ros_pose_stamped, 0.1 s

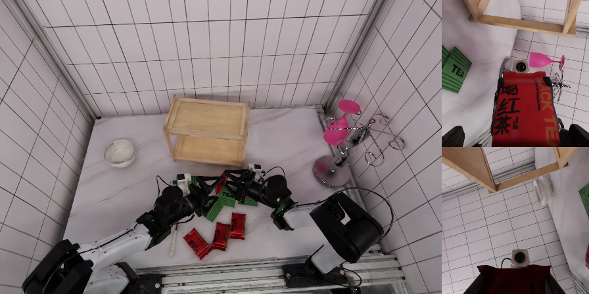R 298 -32 170, 53 85 -4, -29 14 -95, 47. L 254 8 178, 53 -80 -27, 26 -14 95, 92. Camera -99 10 948, 56 -3 -83, -7 -100 -1
right_pose: {position: {x: 0.2977, y: -0.0319, z: 0.1704}, orientation: {x: -0.651, y: 0.308, z: -0.082, w: 0.689}}
right_gripper: {position: 0.0470}
left_pose: {position: {x: 0.2538, y: 0.0075, z: 0.1776}, orientation: {x: 0.745, y: 0.283, z: 0.134, w: 0.590}}
left_gripper: {position: 0.0918}

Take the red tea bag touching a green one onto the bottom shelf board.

right_pose: {position: {x: 0.2976, y: -0.0318, z: 0.1684}, orientation: {x: -0.652, y: 0.312, z: -0.083, w: 0.686}}
right_gripper: {position: 0.0362}
left_pose: {position: {x: 0.2547, y: 0.0025, z: 0.1849}, orientation: {x: 0.736, y: 0.277, z: 0.140, w: 0.601}}
left_gripper: {position: 0.0505}
